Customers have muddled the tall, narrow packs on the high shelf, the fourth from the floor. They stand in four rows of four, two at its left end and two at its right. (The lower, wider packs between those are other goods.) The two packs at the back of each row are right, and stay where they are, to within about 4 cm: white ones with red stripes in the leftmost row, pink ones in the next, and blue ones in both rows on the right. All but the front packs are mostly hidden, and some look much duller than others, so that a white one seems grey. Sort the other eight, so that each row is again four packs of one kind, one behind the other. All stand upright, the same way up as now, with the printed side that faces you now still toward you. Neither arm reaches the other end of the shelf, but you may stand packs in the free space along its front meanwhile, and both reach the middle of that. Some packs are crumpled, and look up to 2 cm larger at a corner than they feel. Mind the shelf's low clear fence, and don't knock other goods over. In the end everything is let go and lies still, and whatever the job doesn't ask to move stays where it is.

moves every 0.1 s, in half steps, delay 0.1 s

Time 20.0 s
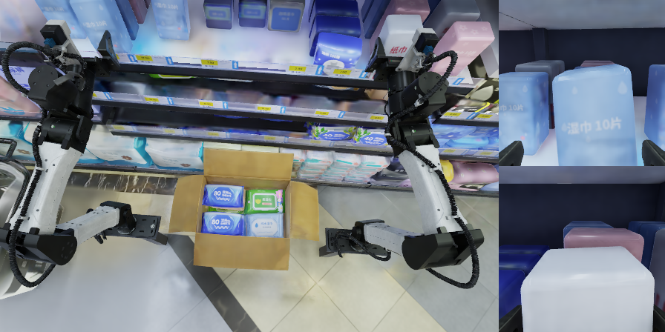C567 R587619388507483598600500493093 L403616390502484599600500497093

R504494498 L433506489496512498500
R504496498 L453506486496512498500
R502498498 L461504489496514498500
R502498500 L457504495496514498500
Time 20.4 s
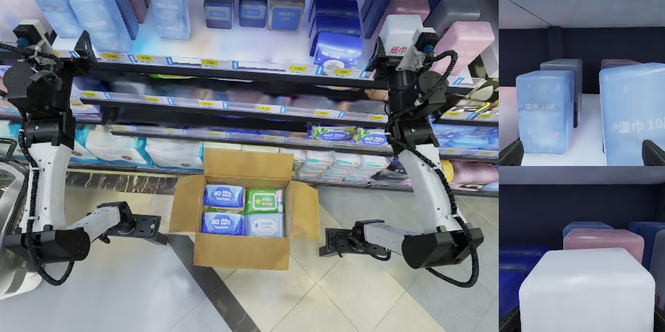C567 R587619388507482598600500493093 L390616390502484599600499497093

L438502501498512498500
L460500503498510498500
L476490522502512498500
L485478531504512500500
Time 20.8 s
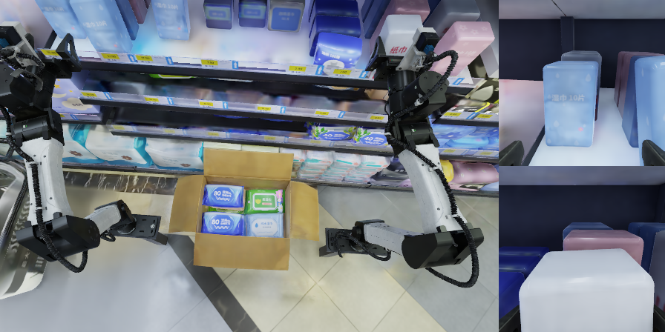C567 R587619388507482598600500493093 L379620391503488599600498497093

L479472536506508502500
L479468532508504501500
L490464525510504501500
L496458520510504501500
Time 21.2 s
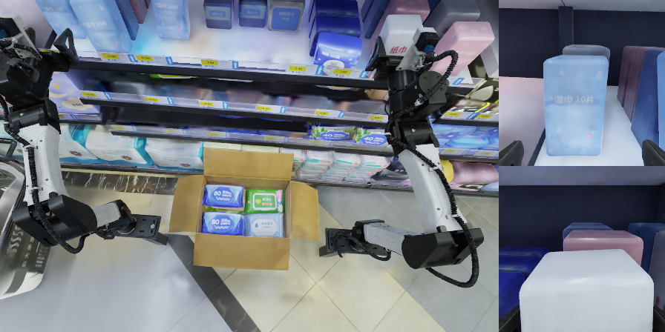C567 R587618388507482598600500493093 L375622399507490599600496493093

L495460516510502501500
L493464513510498501500
L487470515508494501500
L483474517506492502500
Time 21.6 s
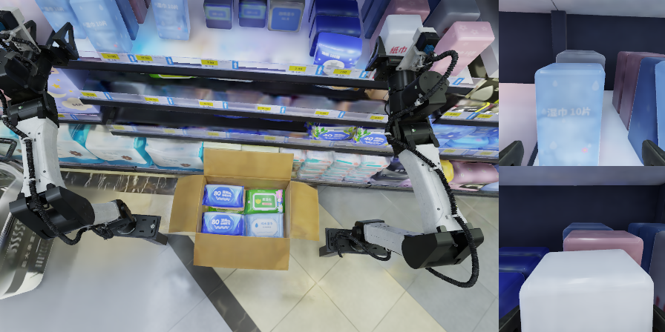C567 R587618388507482598600500493093 L376620402512488599599496487093

L480478520506490502500
L474482522504488504500
L472486520504486504500
L469488517504486504500
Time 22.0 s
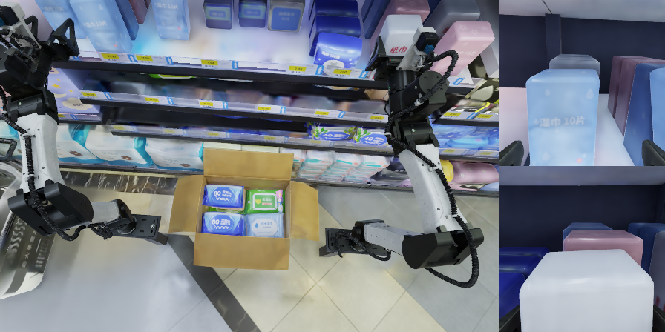C567 R587618388507482598600500493093 L377618403515487598599496484093

L465490513504484502500
L465490513504482502500
L465492513502482502500
L465492513502482502500
L465492513502482502500
L465492513502482502500
L465492513502482502500
L465492513502482502500
L465492513502482502500
L465492513502482502500
L465492513502482502500
L465492513502482502500
R500500498500500500493 L454490522504482504500
R500498498500500502493 L440490531506482505500
R500498496500500502486 L444490547506482505500
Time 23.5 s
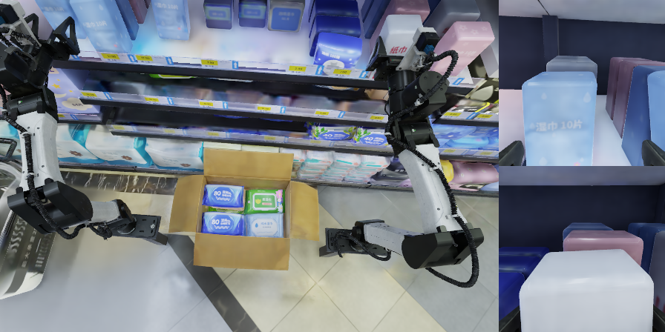C567 R587618388507482598600500493089 L378617404517486598598496482093

R500498496500500500486 L443492559506478505500
R500480496502500500486 L440494549504474506500
R498462494504500500486 L468492521502482502500
R499432488510500499486 L470474498506480503500
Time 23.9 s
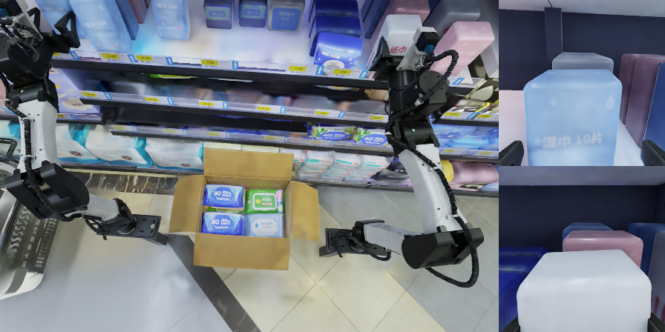C567 R587618388507482598600500492076 L375620413517487598598496483093

R498404478518500501486 L470474496506482503500
R498394472522500500486 L468474497506480503500
R497388464524500500486 L470474496506482503500
R497394464522500498493 L470476496506482503500
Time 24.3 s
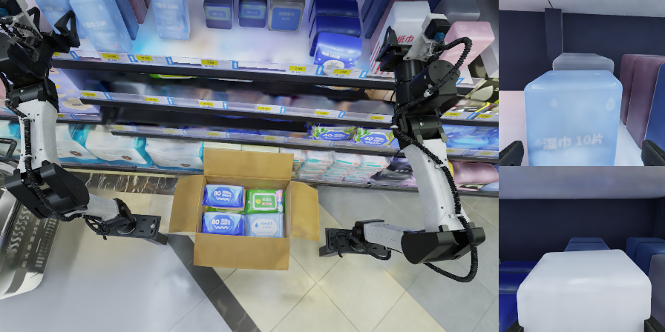C567 R587608388508479597600501492071 L375619413516486598599497483093

R494420448518500499493 L473482508504484502500
R492442432514500499493 L476490520502486500500
R491468410508502497490 L479496532500488500500
R489474389510502499490 L485506539498492498500
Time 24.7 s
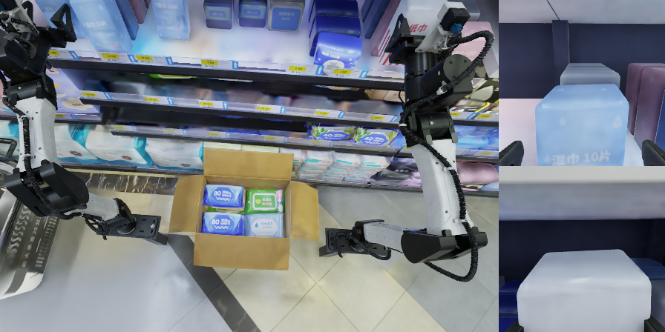C567 R588600385508474596600501492071 L373616413512484598599499487093

R491478388510500499490 L507518538
R478488403510502499490 L524516542496506498500
R464500425506504500490 L528514550496508498500
R436514455 L531514542496510498500
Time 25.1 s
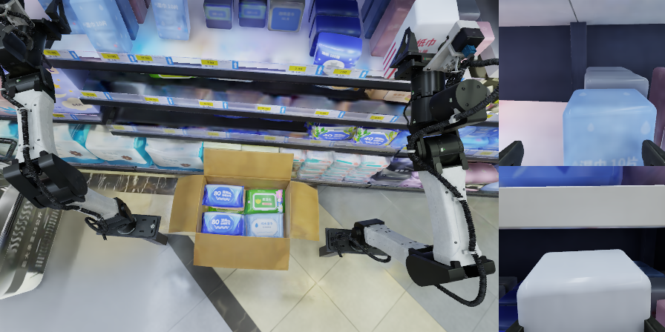C567 R585596368507470595600501493071 L367615419503483598600500497093

R428512478 L534516527496512496500
R437504487504510500490 L535516513496512496500
R439494493506512502490 L535514509496514496500
R439492495508512501490 L535514509496514496500
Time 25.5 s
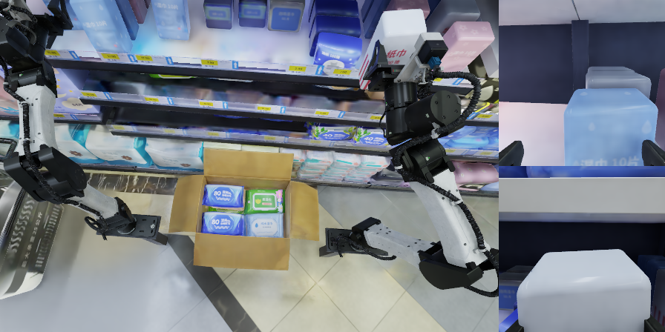C567 R570600365502473596600499497071 L367615423502483599600500498093

R433488495508512503490 L535514509496514496500
R459482489510510505490 L535514507496514496500
R461476487513510507490 L529514508496512498500
R459468483515508509490 L516514505496508498500
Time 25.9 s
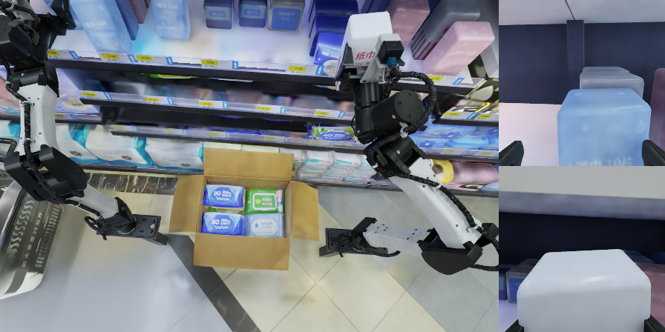C567 R556603368504475597600495495071 L370615423504483598600500496093

R438464483515506511490 L508514503496506498500
R453466484513504509490 L504512502496504498500
R455466486511504509490 L502512502
R454464482511504511490 L500510502
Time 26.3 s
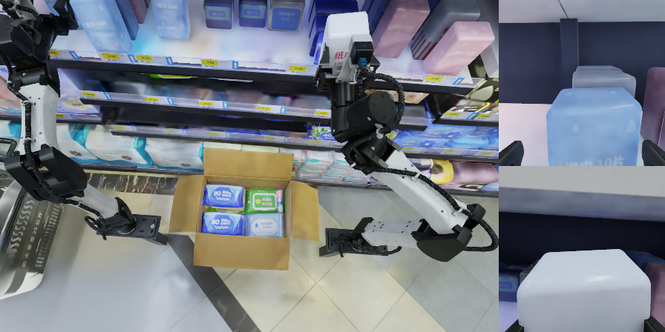C567 R545604369505474596600494493071 L371616423507483598600499493093

R436460481513502513490 L500510502
R450468482511500511490 L498510502
R449476490509502507490 L498510502
R445474494509502507490 L498508500
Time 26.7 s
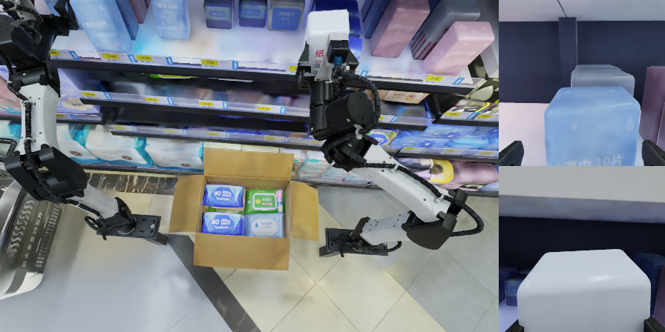C567 R535603369507472596600496492071 L371616424507484598600499492093

R441468493509500509490 L498504500
R437476509508498505490
R440480527506498503490
R447480536506498503490
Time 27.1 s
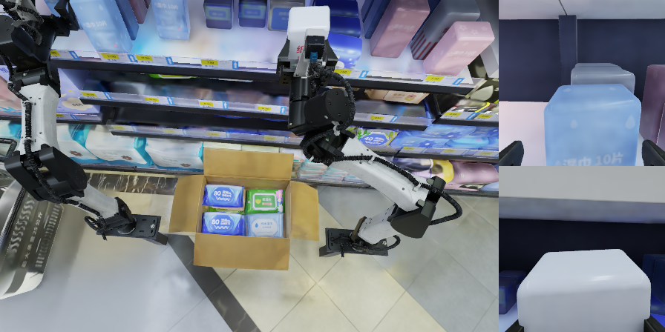C567 R526602371508471595599497490071 L371617424507484598600499492093

R445482543506496503490
R444484547504496502490
R440484557504496502490
R455490542502494498490
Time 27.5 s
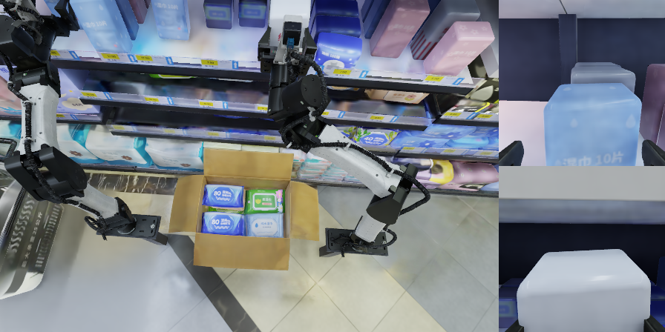C567 R516601378510470595599500489071 L371617424507484599600499492093

R451502542500492496490
R444510547500490496490
R447502540502490498490
R445532537496490494490
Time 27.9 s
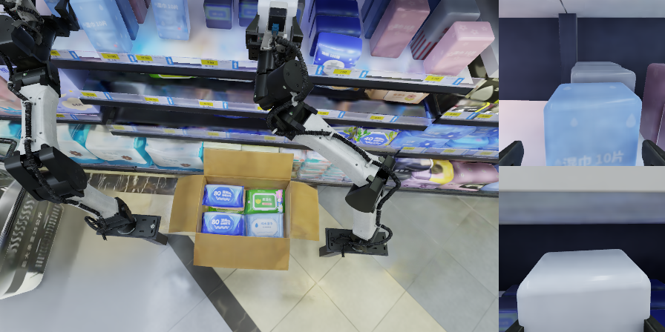C567 R509601387513470594599502487071 L371617424507485599600499492093

R444552529489488493490
R453544520490488497490
R459542515490490499490
R465536509490490501490
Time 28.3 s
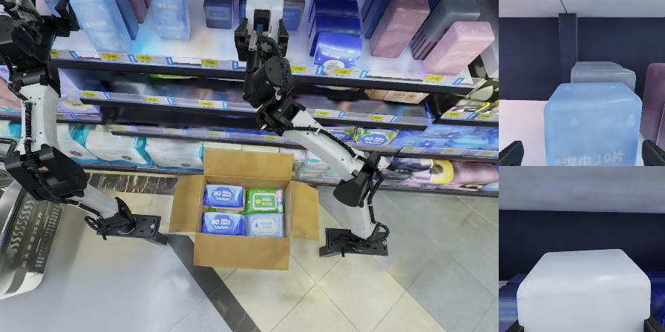C567 R504607392512474596599499488071 L371617424507485599600499492093

R470532504492492503490
R474528502492492503490
R476524500494494502490
R480518500496496502490
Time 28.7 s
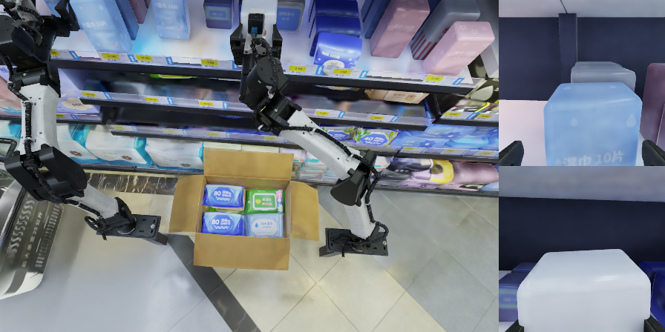C567 R501613394510478597599498489071 L371617424507485599600499492093

R482518499496496502490
R482518499496496502490
R484518497496496502490
R482518495496496502490
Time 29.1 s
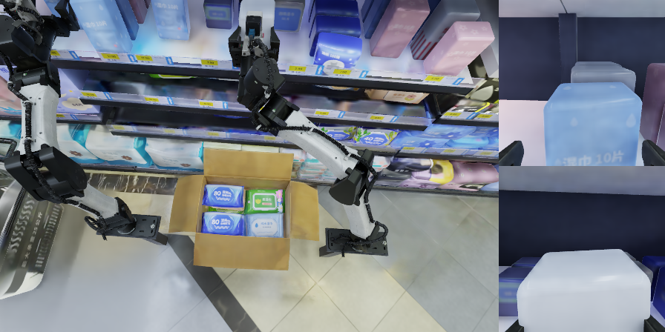C567 R500615395510480597599498489071 L371617424507485599600499492093

R482520497
R482520497
R482518497
R482516495
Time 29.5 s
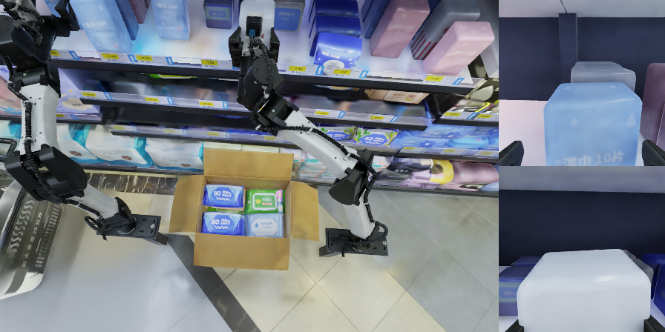C567 R500616395511480597599499489071 L371617424507485599600499492093

R482516495
R482516495
R482516495
R482516495
R484514497
R486514499
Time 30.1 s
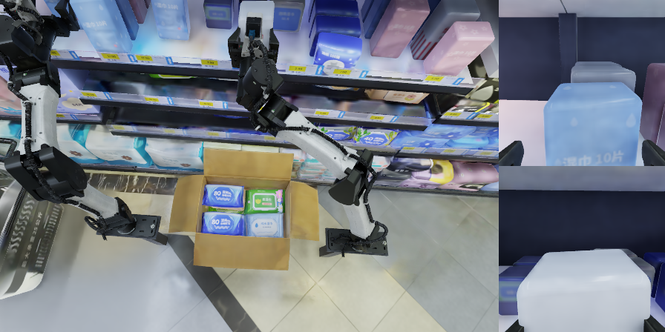C567 R499617395510481598599500490071 L371617424507485599600499492093

R492510501
R496504500
hold
hold
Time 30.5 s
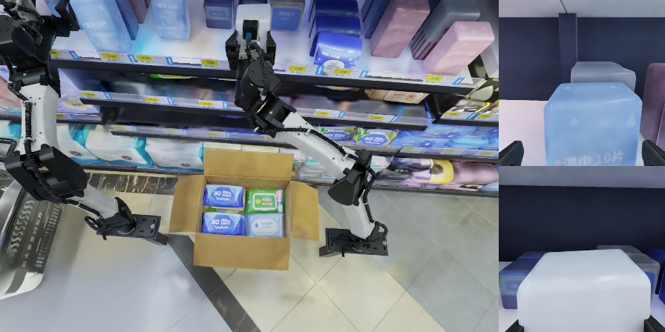C567 R498618395509482598600499490071 L371617424507485599600499492093

R502498498500498500524 L501498488
R504498496500498500524 L502498476500498498500
R504498496500498500516 L511498467500494498500
R504494496 L519492460502488500500
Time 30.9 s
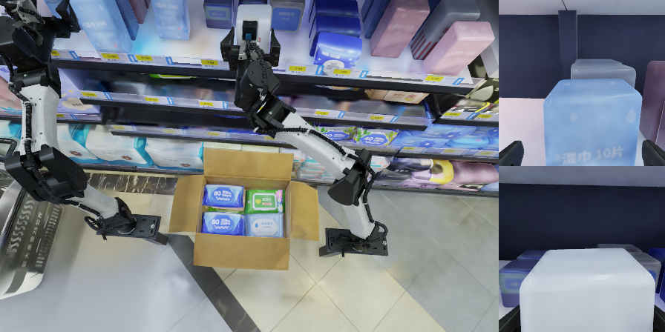C567 R498619395509482598600498490093 L372619423507487599600498493093

R507486493 L520474454506486502500
R507484493 L520462452508486503500
R507484493 L509462467508488503500
R509482491 L501472484506492503500
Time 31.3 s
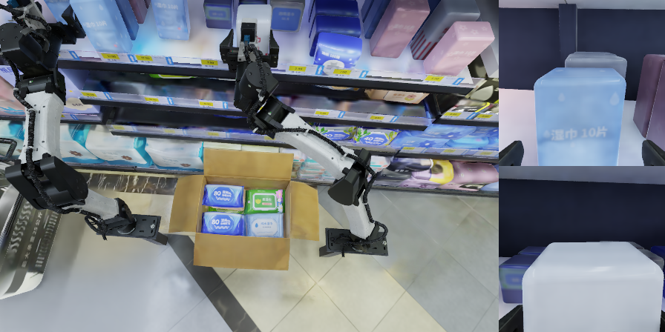C567 R497621395508483598600497491093 L374620420503487599600497497093

R513480483 L500482500504494504500
R516480473 L501482508504496504500
R513482463 L503482508504496504500
R509486457 L500482506504498504500
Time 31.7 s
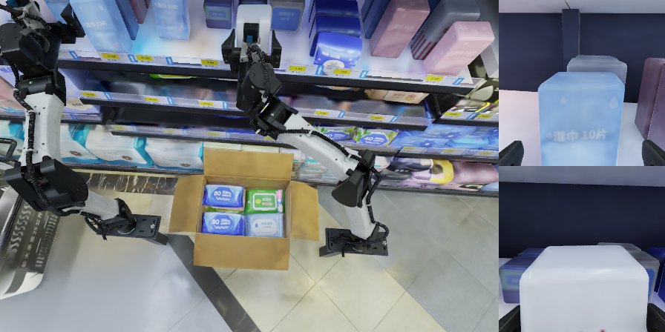C567 R498619393507482598600498492093 L374619419501487599600497499093

R506490451 L500480504504498504500
R506494449500506500500 L500478502504498504500
R510496445500508498500 L500478502506498503500
R513496443498510498500 L500480502506498503500
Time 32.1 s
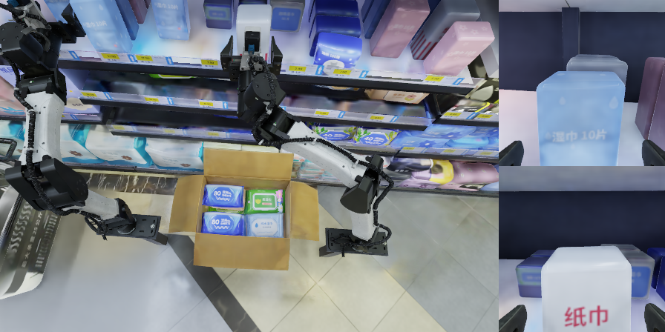C567 R497617385504481598600500496093 L374619420501487599600497499093

R546496454498512496500 L500484502
R578496468498512498500 L502486502
R579496484498514498500 L502488500
R586492491500512500500 L502490498
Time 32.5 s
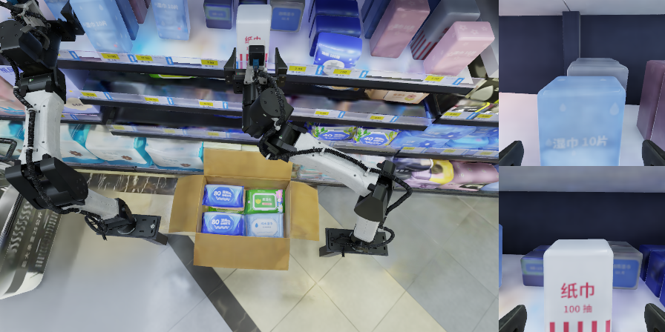C567 R501617376503481598600499497093 L374618420500486599600498499093

R590498501500512500500 L500492498
R601514508498510496500 L500492498
R573508510498508496500 L502494498
R569502508 L502494498
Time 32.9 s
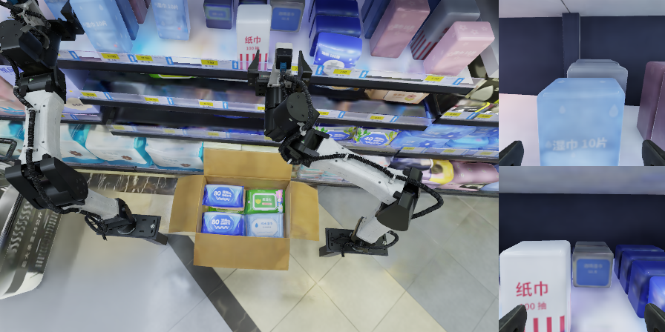C567 R515616374507481598600499493093 L374617420500486599600498500093

R567504507
R581518509496502494500
R561514511496502494500
R559514509496500494500
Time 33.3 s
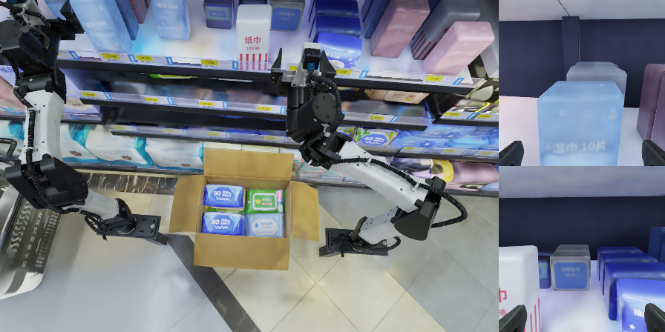C567 R528614373509480598600502492093 L374617420500485599600499500093

R559520509495500492500
R573530512493500489500
R555524512493500491500
R555518510493500493500
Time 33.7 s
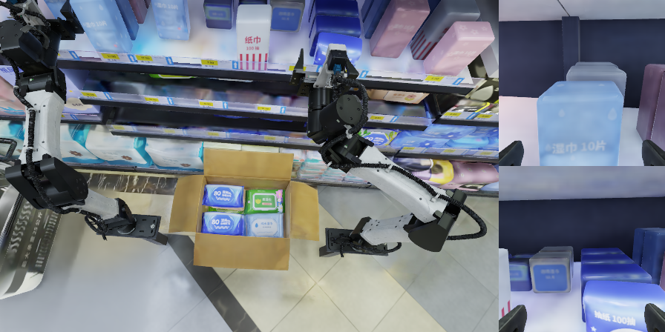C567 R540614372509479597600503491093 L375616420500485599600499499093

R557522509491498493500
R573532512489500489500
R553528512491500491500
R553524510491498493500
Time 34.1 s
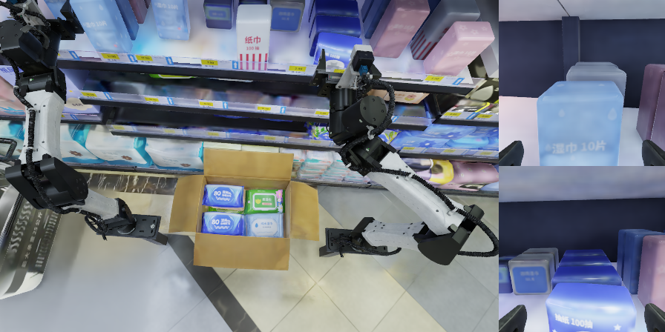C567 R550614372509479597600503491093 L375616420500485599600499499093

R553528514491498491500
R574534516489500491500
R551528512489500493500
R549524510489496493500
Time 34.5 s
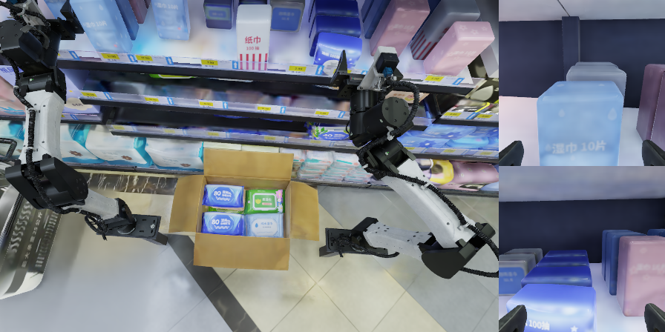C567 R563614371511478597599503490093 L375616420500485599600499499093

R555526512489496493500
R575532514489498493500
R553528512490498495500
R547526514490494495500
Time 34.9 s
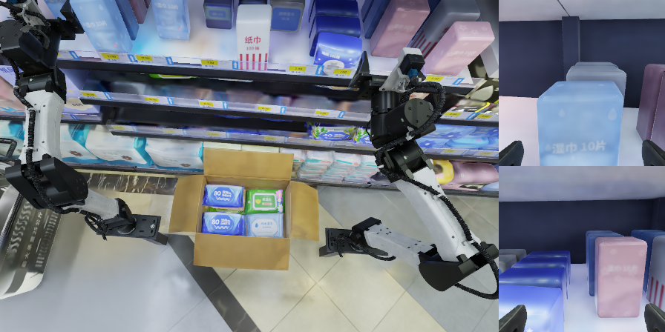C567 R575614370511478597599502489093 L375616420500485599600499499093

R554528520490494495500
R568530523488498495500
R559528539490496497500
R536524551490492499500
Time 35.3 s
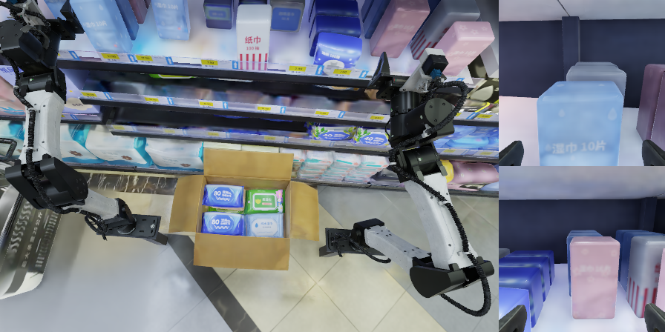C567 R586615371511478597599501489093 L375616420500485599600499499093

R523524556490492499500
R511518559492494499500
R506504552
R508490544
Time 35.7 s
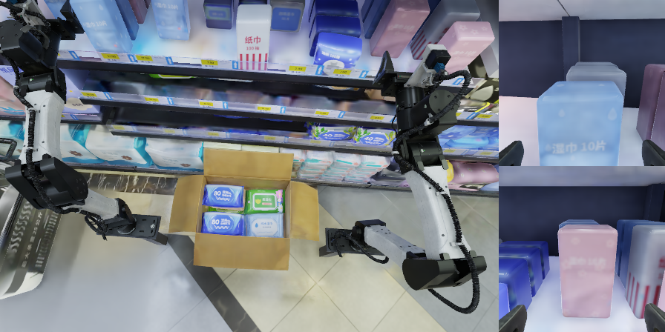C567 R590620378508484598600500492093 L375616420500485599600499499093

R511480537
R515474533506504502500
R517472531508506501500
R518474529508506501500
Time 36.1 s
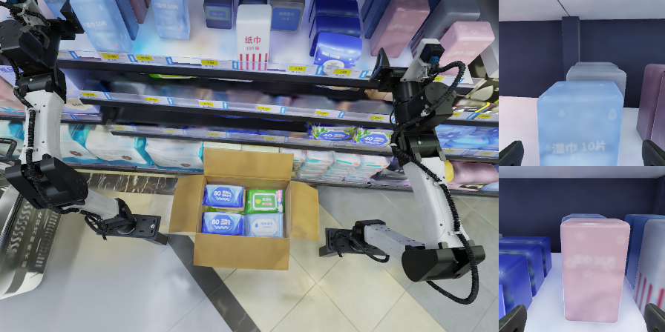C567 R589621382506486599600500494093 L375616420500485599600499499093

R518476529508506501500
R518476529506506502500
R516476523506506502500
R515476517506506500500
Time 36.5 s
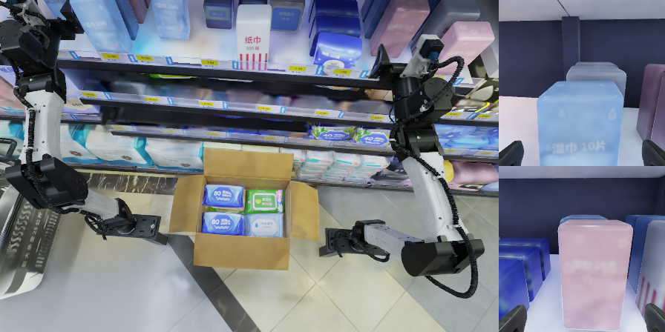C567 R589621385506486599600500494093 L375616420500485599600499499093

R517478513506506500500
R515478513506506500500
R517478513506506500500
R517478513506506500500
R515484511506506500500
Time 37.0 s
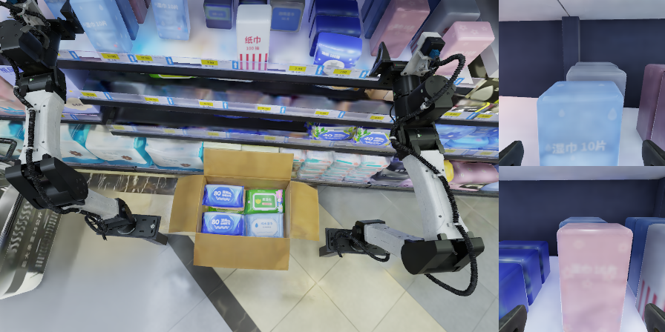C567 R589620385506485599600500494093 L375616420500485599600499499093

R509492507
R504496504
R504498502
R504498500
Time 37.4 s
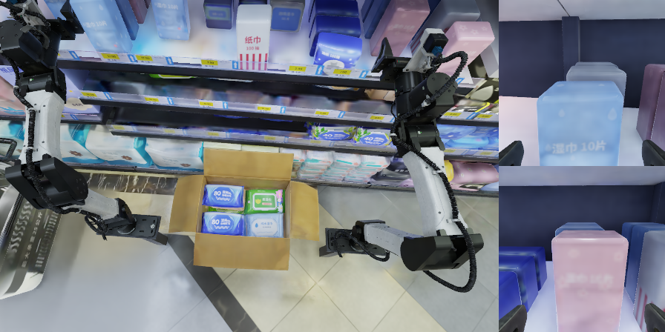C567 R591618387507483598600501493093 L375616420500485599600499499093

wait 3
L498500506
L497500512
L497500518
L498500524
L496500530
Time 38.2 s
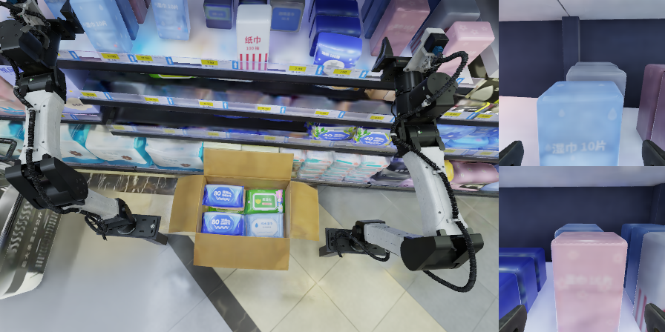C567 R591618387507482598600501493093 L375617420500485599600499499093

L497500532
L495498535
L497494534
L497494536
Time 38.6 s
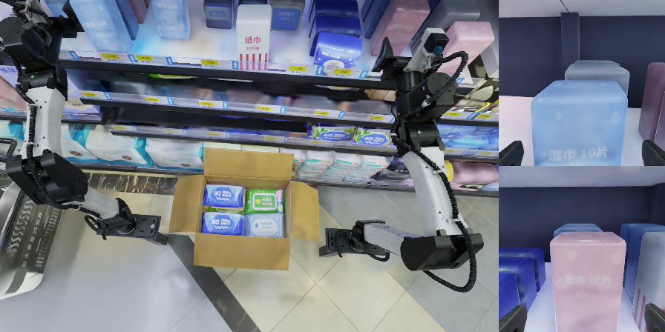C567 R591618387508482598600501492093 L375617423500485599600498499093

L497496534
L495498533
L495498533
L495498533
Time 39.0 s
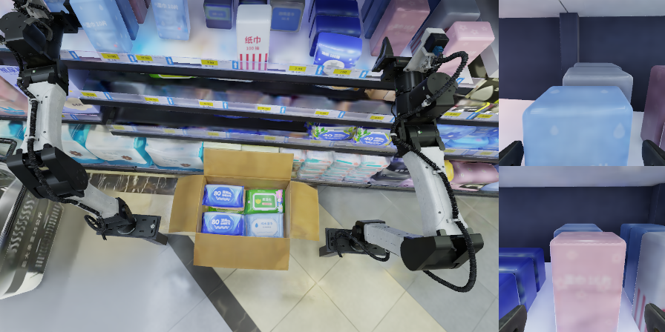C567 R591618387508482598600501492093 L375617426501485599600498499093

L497500532
L496502526
L496504522
L495504518
